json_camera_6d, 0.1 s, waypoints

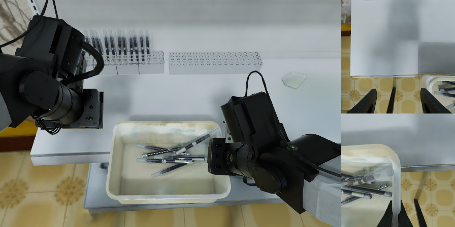R 108 89 523, -16 11 98, 98 10 15, 7. L -180 3 492, -5 15 99, 100 -2 6, 62. Camera 561, 2 -59 -81
{"right": {"position": [0.108, 0.089, 0.523], "rotation": [0.077, -0.990, 0.120, 0.983, 0.095, 0.154], "gripper": 0.007}, "left": {"position": [-0.180, 0.003, 0.492], "rotation": [-0.026, -0.989, 0.146, 0.998, -0.018, 0.056], "gripper": 0.062}}

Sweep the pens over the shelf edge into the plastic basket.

{"right": {"position": [0.104, 0.056, 0.541], "rotation": [0.046, -0.992, 0.114, 0.979, 0.067, 0.193], "gripper": 0.000}, "left": {"position": [-0.180, 0.003, 0.493], "rotation": [-0.028, -0.989, 0.144, 0.998, -0.020, 0.060], "gripper": 0.062}}
